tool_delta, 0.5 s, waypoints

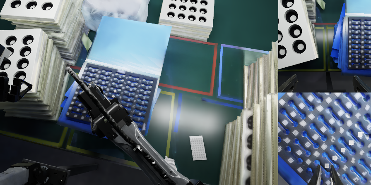R -121 632 167, -22 91 35, 84 -1 54, 18. L -380 488 213, 12 88 45, 97 -2 -23, 93. Camera 943, 0 93 35, 100 0 0

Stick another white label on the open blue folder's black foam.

R499503503500500500482 L500500500
